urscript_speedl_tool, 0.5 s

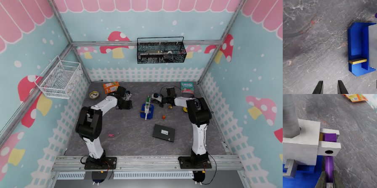R 102 825 581, -84 48 24, 15 -21 97, 11. L -86 799 506, 43 86 25, 89 -38 -25, 21. Camera 876, 0 78 63, 100 0 0

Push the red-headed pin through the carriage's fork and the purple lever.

speedl(in_tool([0.001, 0.001, 0.000, 0.00, 0.00, 0.00]), a=5) # right
rq_move(255) # right
speedl(in_tool([-0.080, -0.092, -0.029, 0.26, -0.24, 0.33]), a=5) # left
rq_move(179) # left
